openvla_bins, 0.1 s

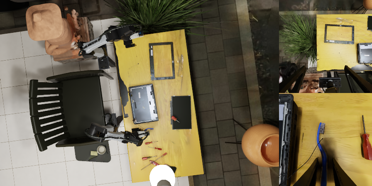R 19 313 1982, 53 -11 84, 19 98 0, 35. L -38 -373 1686, 50 -6 86, 13 99 -1, 93. Camera 1994, -3 1 -100

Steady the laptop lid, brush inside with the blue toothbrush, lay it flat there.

128 128 128 128 128 128 96 128 128 128 128 128 128 255
